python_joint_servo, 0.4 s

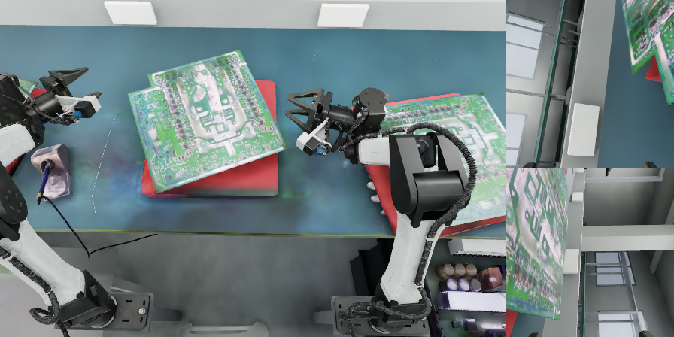R joints 5 125 64 61 -68 -90, 464 -111 161, 29 96 0, 1 0 100, 58. L joints 25 114 71 19 60 93, 508 385 184, 78 -59 -20, -34 -13 -93, 63. Camera -17 -26 820, 43 1 -90, 2 -100 0
right.servo_j([0.090, 2.186, 1.116, 1.057, -1.183, -1.569])
right.gripper.move(0.058)
left.servo_j([0.434, 1.993, 1.236, 0.337, 1.040, 1.629])
left.gripper.move(0.063)

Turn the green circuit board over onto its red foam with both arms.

left.servo_j([0.406, 2.054, 1.204, 0.487, 1.157, 1.777])
left.gripper.move(0.058)
